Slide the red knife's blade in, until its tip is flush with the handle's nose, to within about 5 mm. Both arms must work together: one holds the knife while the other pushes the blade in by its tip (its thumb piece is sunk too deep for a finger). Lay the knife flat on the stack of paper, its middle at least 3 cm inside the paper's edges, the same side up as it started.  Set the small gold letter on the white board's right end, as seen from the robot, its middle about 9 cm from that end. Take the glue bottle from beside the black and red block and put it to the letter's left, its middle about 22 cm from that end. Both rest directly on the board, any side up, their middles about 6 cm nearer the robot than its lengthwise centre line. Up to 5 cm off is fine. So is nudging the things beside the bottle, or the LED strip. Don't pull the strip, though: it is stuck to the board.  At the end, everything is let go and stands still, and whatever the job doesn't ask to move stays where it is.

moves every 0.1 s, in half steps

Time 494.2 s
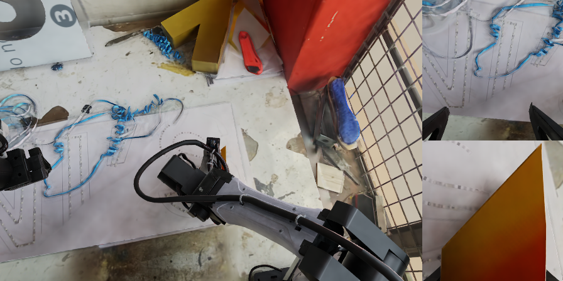C567 R500693304504591540600498492065 L404661299500597525594492533091

R499498502502500501527
R499498502502502501527
R498498499500500500519
hold
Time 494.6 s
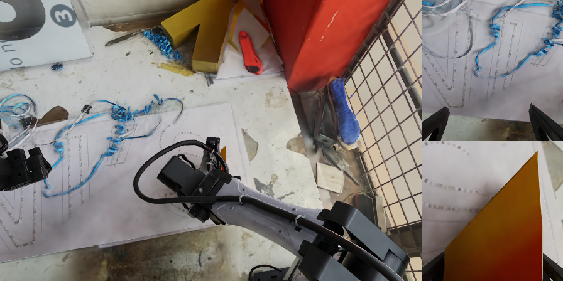C567 R500693305505591541600498492091 L404661299500597525594492533091

hold
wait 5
R500456494
R501412490
R512384503502500507500
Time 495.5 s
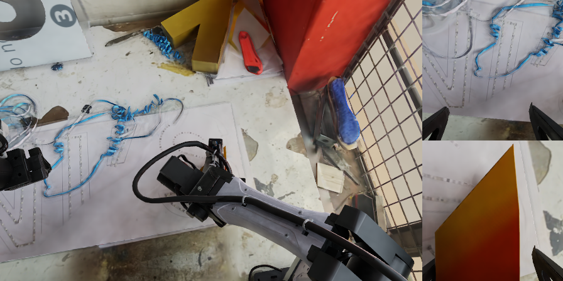C567 R503687301510592538599492493091 L404661299500597525594492533091

R524376517507500512500
R553416519502498507500
R568452523499496502500
R573474522497492497500
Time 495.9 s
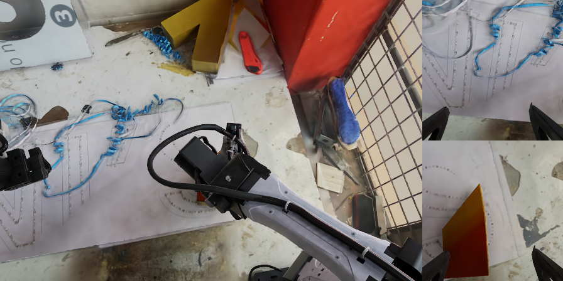C567 R512674305509592539599495490091 L404661299500597525594492533091

R579486513493488494500
R585494507490488491500
R584500502490486491500
R583502500490486491500
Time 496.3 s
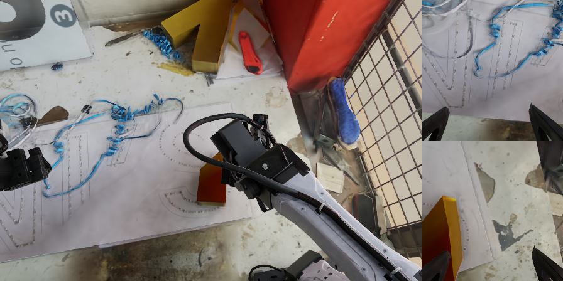C567 R526672307512592536599491490091 L404661299500597525594492533091

R584502496488484491500
R585502494488484491500
R584504490488484491500
R583508485488482491500
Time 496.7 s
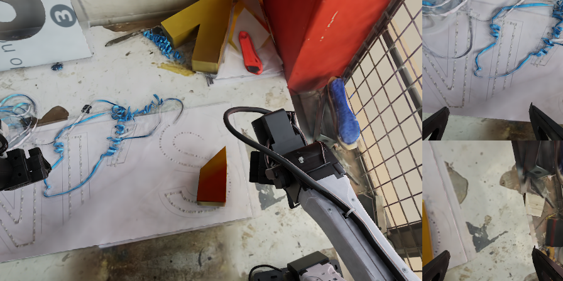C567 R541671307516593532599486491091 L404661299500597525594492533091

R581508485490482491500
R580510480488482491500
R580510478488482491500
R577510477488482491500
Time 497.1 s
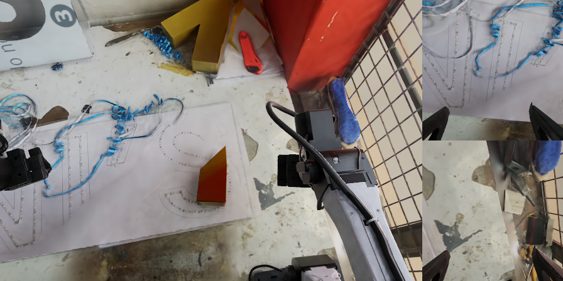C567 R556671305521594528598480493091 L404661299500597525594492533091

R576512473488482491500
R574512470490480491500
R572514470490482491500
R568514464492480492500
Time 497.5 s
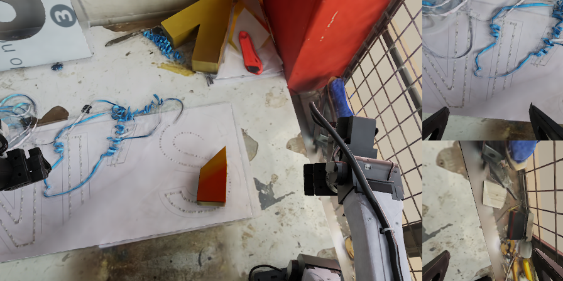C567 R570673300526594523596474496091 L404661299500597525594492533091

R564516455490480491500
R561516452490480491500
R554518446492480492500
R547522440491480494500
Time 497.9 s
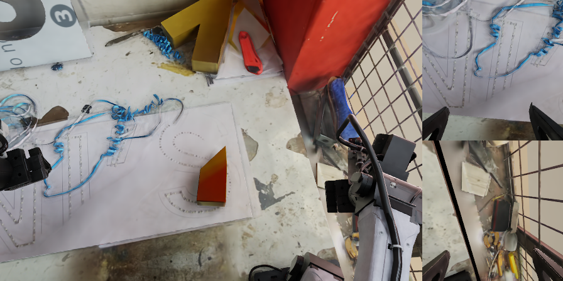C567 R582675291531593519595469499091 L404661299500597525594492533091

R540522436491480494500
R534522437492480492500
R528524433492480492500
R525524432493480494500
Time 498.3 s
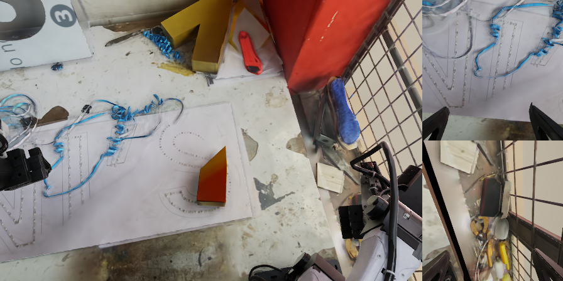C567 R589677278535592515593464502091 L404661299500597525594492534091

R527528433493480494500
R526532436493480494500
R521534444495478496500
R511526466497478497500
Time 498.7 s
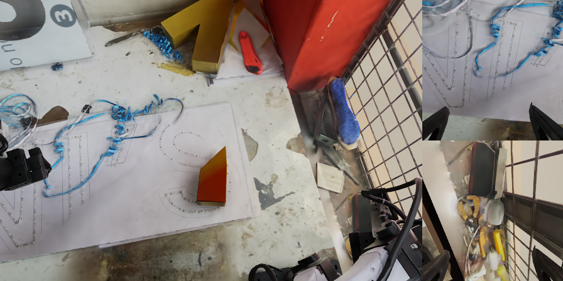C567 R594681266538592511592461504091 L404661299500597525594492534091

R509528482500478500500
R510532492502482501500
R510536492502486501500
R506536493503488503500
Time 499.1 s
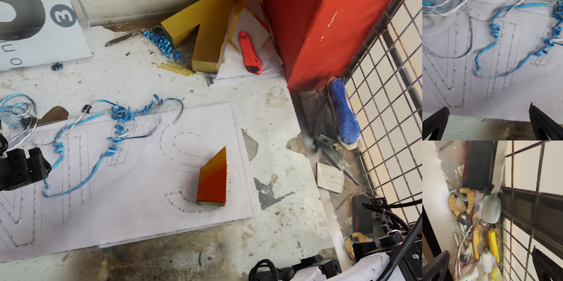C567 R597685263541591512590458509091 L404661299500597525594492534091

R502532494503490505500
R501526496503490503500
R501524498503492503500
R501524498503492503500
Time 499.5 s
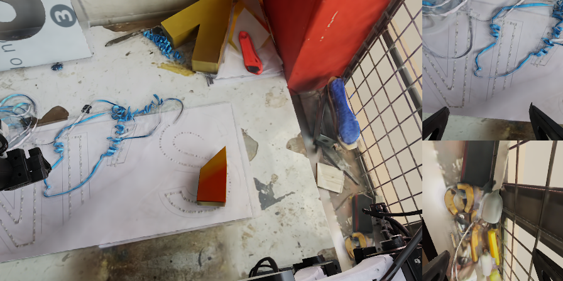C567 R599688261540591512590458510091 L404661299500597525594492534091

R501524498503494503500
R501522498503494503500
R498516501505494504500
R495512503505494504500
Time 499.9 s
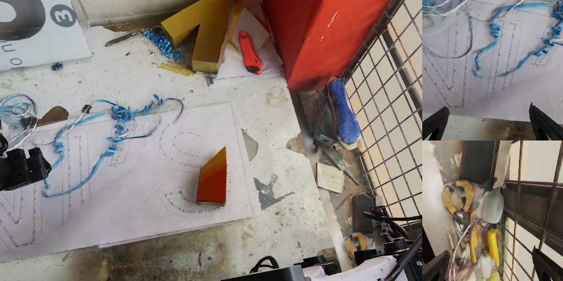C567 R600690260540591512590459511091 L404661299500597525594492534091

R495510505505494504500
R494510507505496504500
R494510507503496503500
R496510505
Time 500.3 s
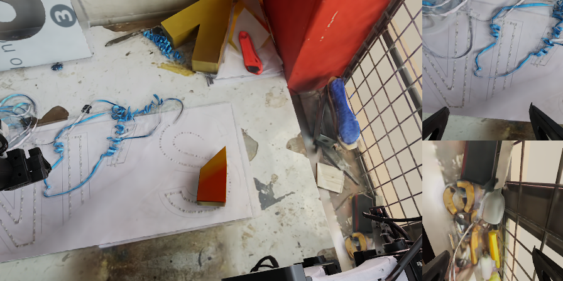C567 R599690260539591513591459512091 L404661299500597525594492534091

R496508505
R497504503
hold
hold
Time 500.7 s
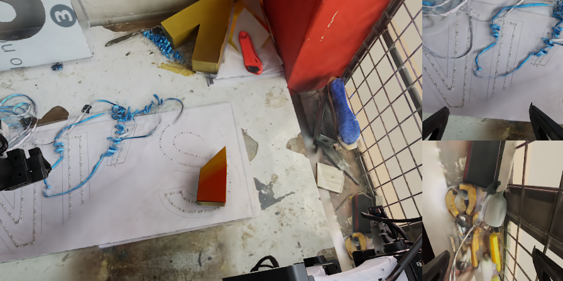C567 R599691261538591515591460513091 L404661299500597525594492534091

hold
hold
R513524499501506498460
R523548498500512500460
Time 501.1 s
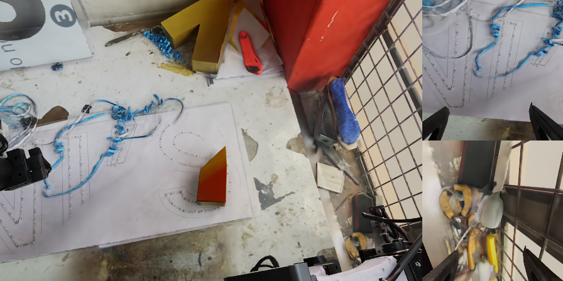C567 R601692261541590516590457512061 L404661299500597525594492534091

R511544497501512504479
R505544495498514508500
R516538496498516501500
R519540493498516501500
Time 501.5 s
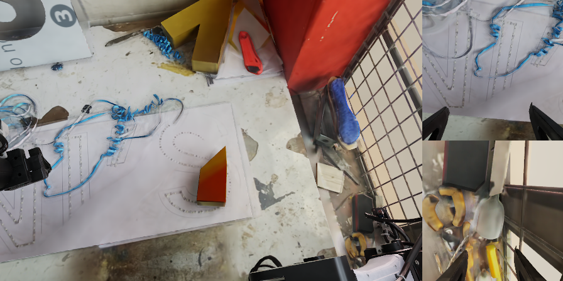C567 R604700262540590514591459507049 L404661299500597525594492534091

R503532490496514505500
R504524493497512503500
R510518494498512499500
R508520494496510501500
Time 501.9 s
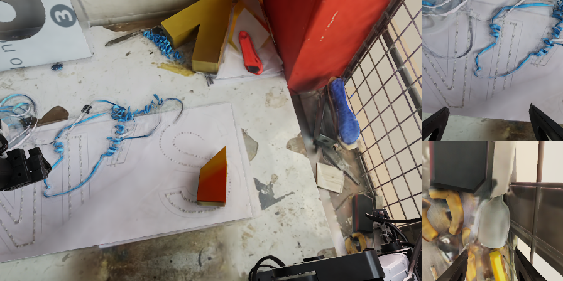C567 R605705261539591513592460504049 L404661299500597525594492534091

R504520493495510503500
R506518493496508501500
R507518496496508501500
R505518495496508501500
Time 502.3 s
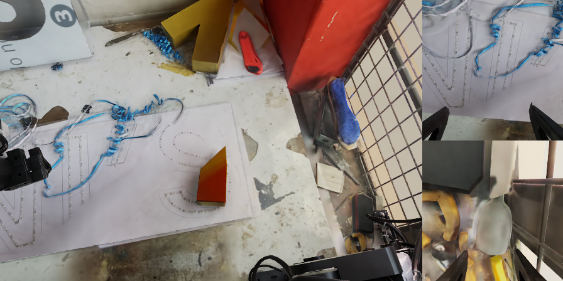C567 R607708261539591512592460501049 L404661299500597525594492534091

R503514497498508501500
R501508496498506501500
R501504498496506501500
hold
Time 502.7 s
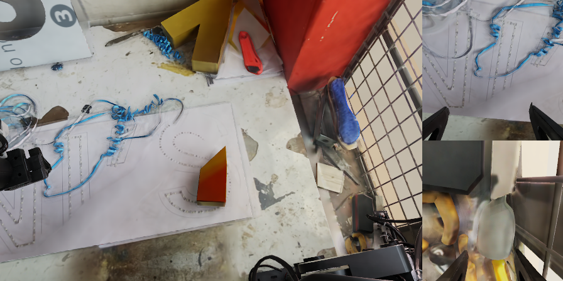C567 R607709261539592511592461500049 L404661299500597525594492534091

hold
hold
hold
hold
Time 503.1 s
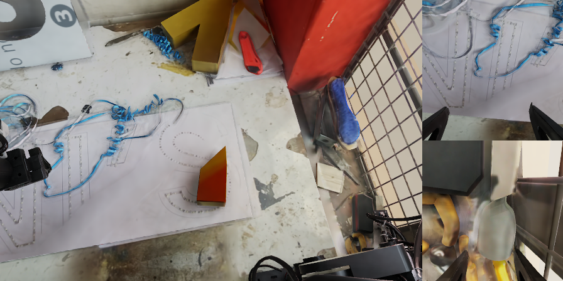C567 R607709261539592510592461499049 L404661299500597525594492534091

hold
hold
hold
hold
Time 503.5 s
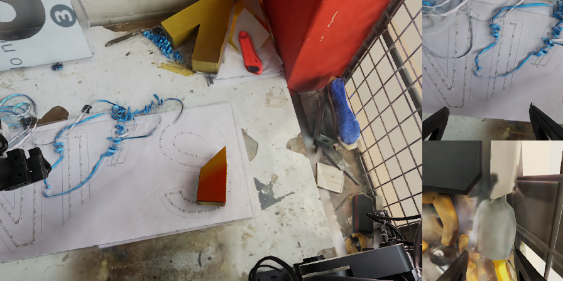C567 R607709261539592509592461499049 L404661299500597525594492534091

R506504502
R510510503
R510514503
R508516502
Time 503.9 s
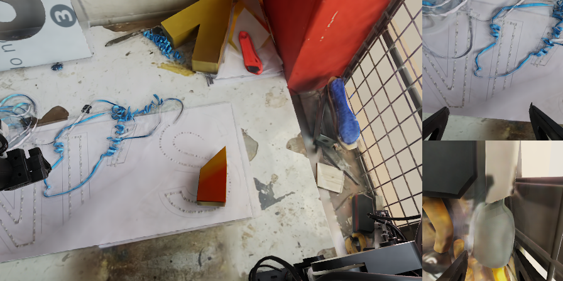C567 R608711261539591509592461499049 L404661299500597525594492534091

R506512502
R504512501
R506514502
R506514502
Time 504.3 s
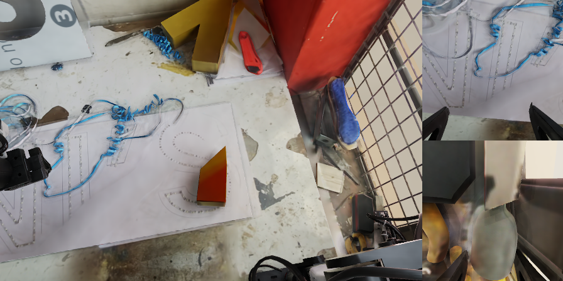C567 R609713261539591509592460499049 L404661299500597525594492534091

R504508501
R504502501
R504500501
R504502501
R504500501
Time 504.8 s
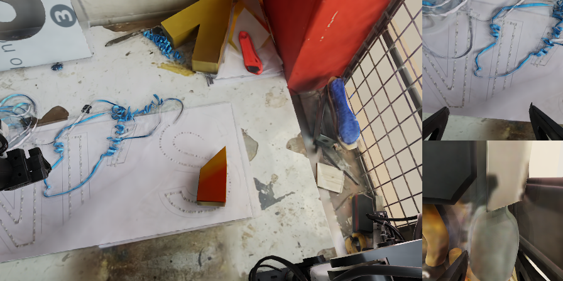C567 R609714261539592509592461499049 L404661299500597525594492534091

R504500501
R506498502
R506498502
R506498502
R506498502
R508498502
R508496502
R508494502
R510494503
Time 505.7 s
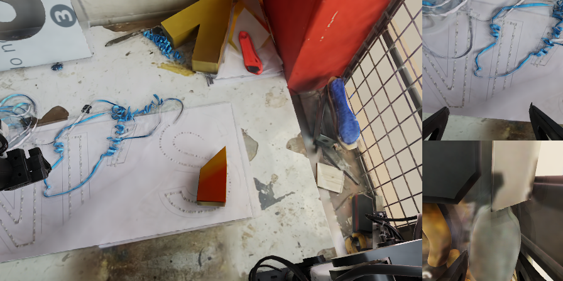C567 R608714261538592508592462499049 L404661299500597525594492534091

R510496503
R510496503
R510494503501498496460
R510494503501498496460
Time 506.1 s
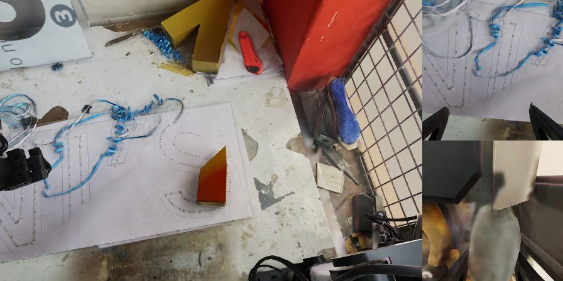C567 R608715261538592508592462499047 L404661299500597525594492534091

R504494501501498498460
R504494501501498498460
R504494501501498496460
R504494501
R504494501
R504494501
R504494501
R504494501
R504494501
R504494501
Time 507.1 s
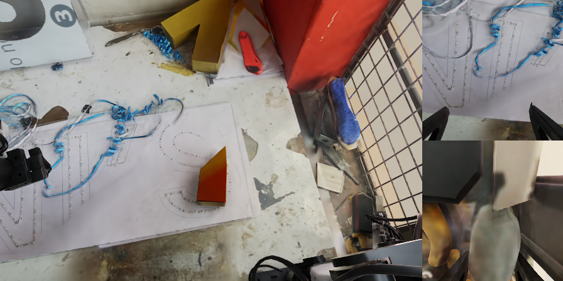C567 R608714261538592508592462499046 L404661299500597525594492534091

R503494503
R501494502
R501496502
hold
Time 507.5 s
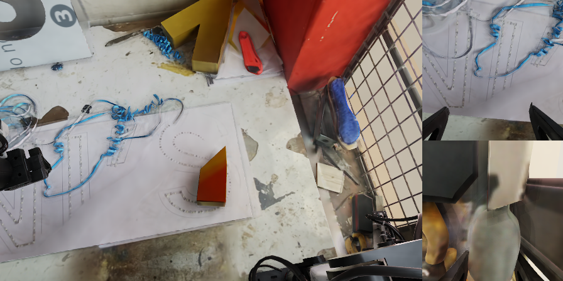C567 R609714261540591509592460501046 L404661299500597525594492534091

hold
hold
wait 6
R495498488
R493496479
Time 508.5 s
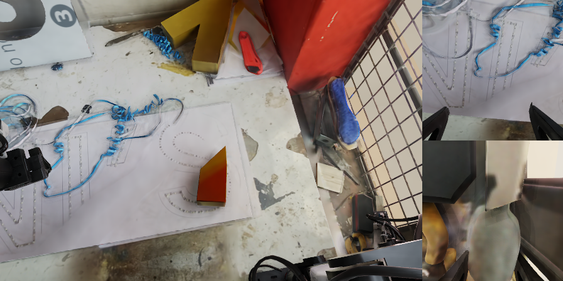C567 R610713261541591509591459499046 L404661299500597525594492534091

R491492473
R481494472498496506490
R475486479498494506490
R472474488499494504490
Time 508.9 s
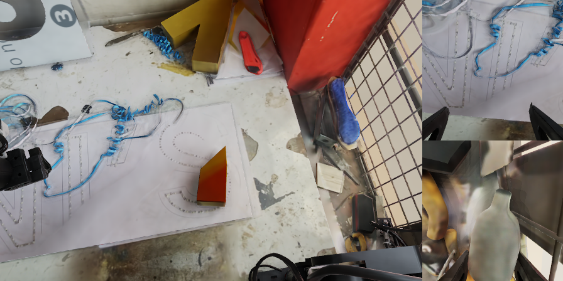C567 R608710256540591509592460497046 L404661299500597525594492534091

R468448495498494501490
R466430497
R470402502499494496490
R475384508500494494490
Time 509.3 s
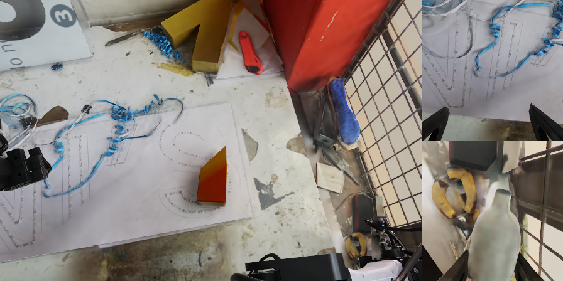C567 R599699256536593509593464498046 L404661299500597525594492534091

R472386534500494494490
R471396561499494496490
R473422567498500499490
R481442563496508499490
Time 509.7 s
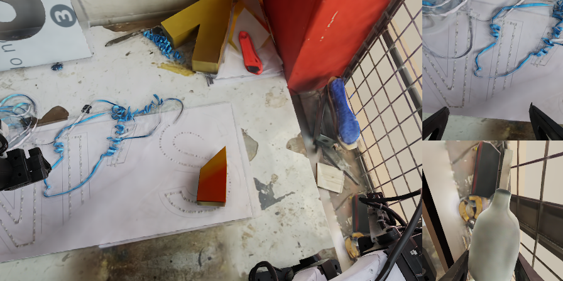C567 R593682268537592516592462507046 L404661299500597525594492534091

R483458555493512502490
R480466552493514504490
R477468554493514502490
R477468556495512503490
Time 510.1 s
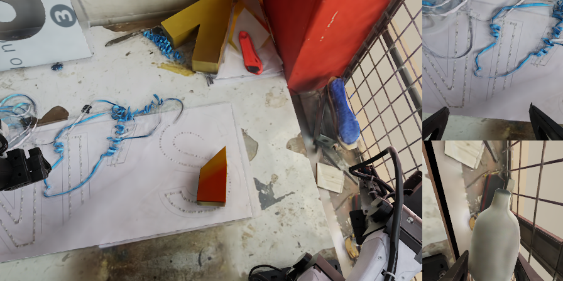C567 R588677280532593515593466510046 L404661299500597525594492534091

R472472557495510503490
R468476558495508503490
R464480557495506503490
R455484552495506503490
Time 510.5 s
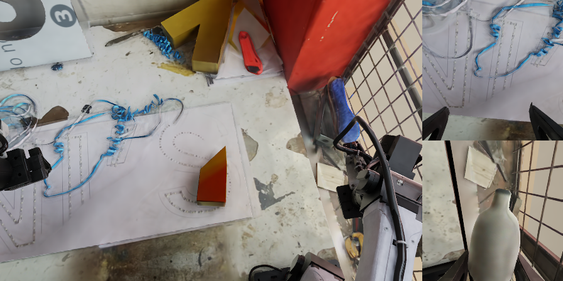C567 R580674291527595514595471514046 L404661299500597525594492534091

R450486548495504503490
R446488546495502505490
R441490536495502505490
R432490529495500503490
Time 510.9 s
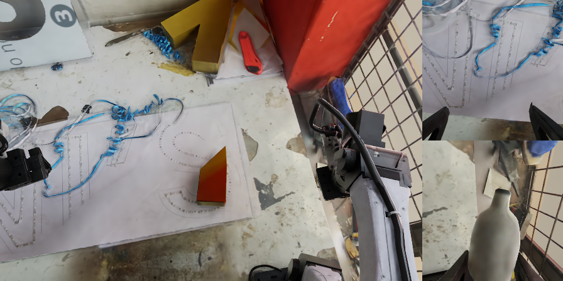C567 R569673299522597514595476518046 L404661299500597525594492534091

R429492524497500503490
R427494517497500503490
R425496511496500505490
R423496508496500505490
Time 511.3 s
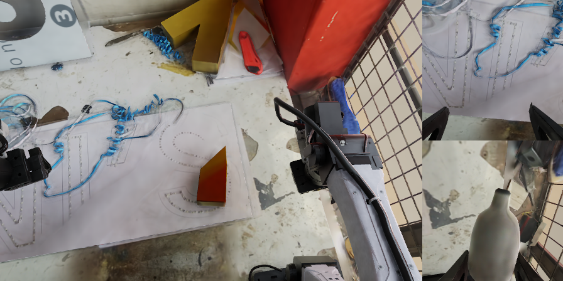C567 R555673302518597514595479523046 L404661299500597525594492534091

R420496505496500507490
R418496503496500507490
R417496500496500507490
R418498498496500505490
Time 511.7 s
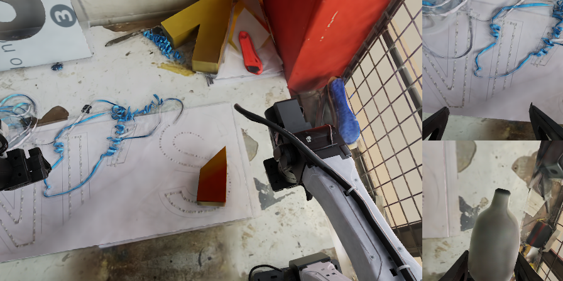C567 R541673303513598514595483527046 L404661299500597525594492534091

R416498498496500505490
R418498496495500505490
R417498494495500505490
R417498492495498505490
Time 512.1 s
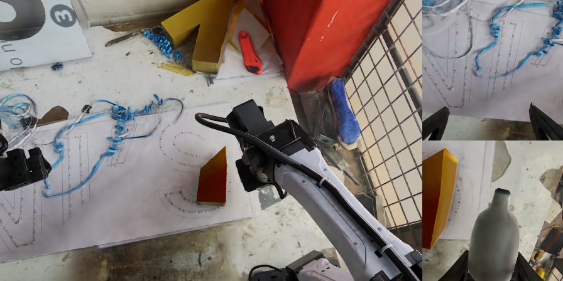C567 R528673303509599514594487531046 L404661299500597525594492534091

R418498490496498505490
R418498488497500503490
R417498486497500503490
R418500488497500503490
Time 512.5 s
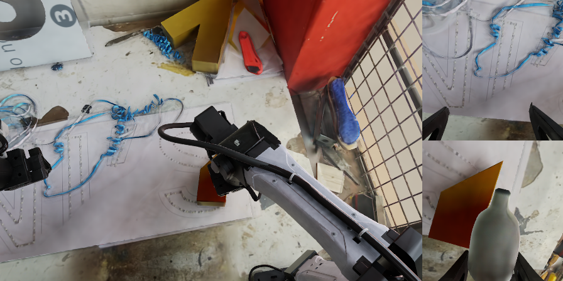C567 R512673301504599512593492535046 L404661299500597525594492534091

R418500488497500503490
R416500490498498501490
R414500489499498504490
R414502489499498504490
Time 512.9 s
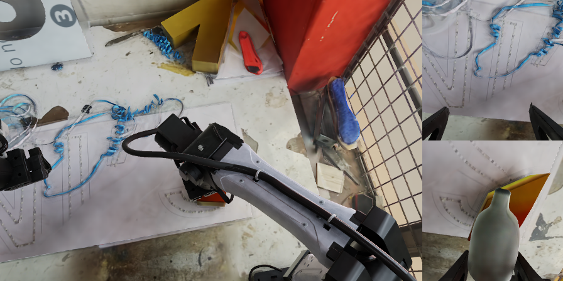C567 R497673298500599511592496538046 L404661299500597525594492534091

R414504487499498504490
R414506489499496502490
R420522489499498502490
R424536490499498502490
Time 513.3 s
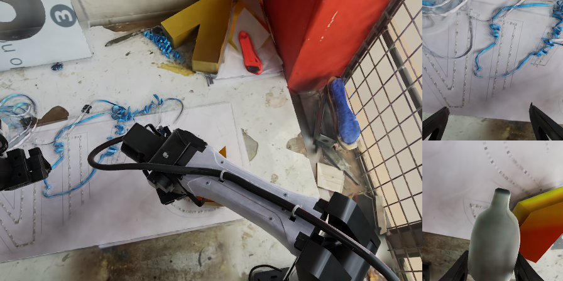C567 R484674297496599511592499540046 L404661299500597525594492534091

R433546488
R449560490
R464564494
R481564493500500494490
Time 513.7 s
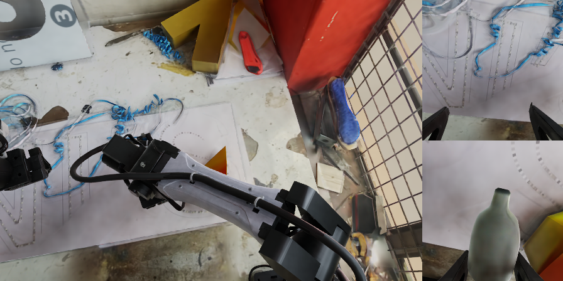C567 R472682296492599512591503540046 L404661299500597525594492534091

R499560489496498491490
R510562486495498486490
R512558487497498487490
R512556487497498489490
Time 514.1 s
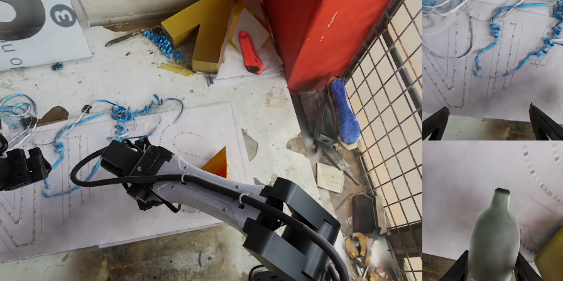C567 R470688296491599512591503540046 L404661299500597525594492534091

R512550487497498487490
R514546487497498487490
R516538488497498487490
R516538488497498487490
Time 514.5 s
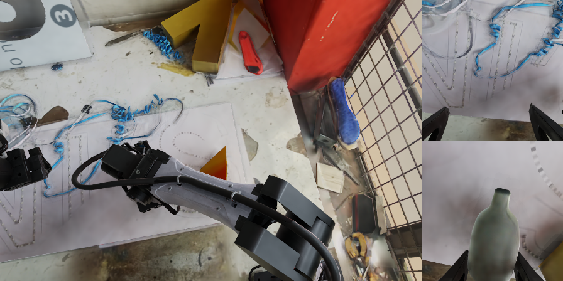C567 R470691296492599511592503540046 L404661299500597525594492534091

R516540488497498489490
R516544488497498489490
R518540486497498487490
R518534486497498487490
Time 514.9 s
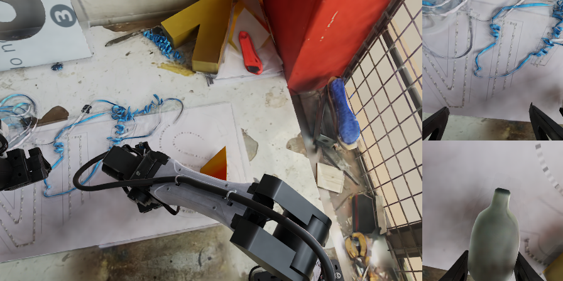C567 R469693296491599511592503540046 L404661299500597525594492534091

R518530488497496487490
R518528488499496487490
R518528488499496489490
R515522492499498489490
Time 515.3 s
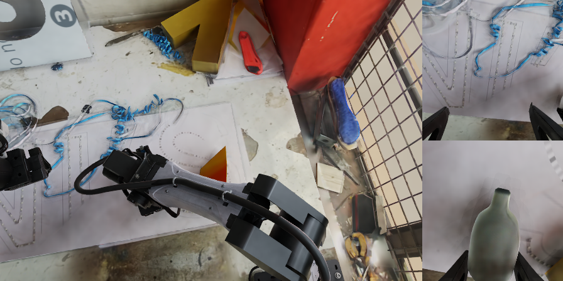C567 R470695294494599510591502541046 L404661299500597525594492534091

R511512499502498494490
R508508500
R508508500
R508508500
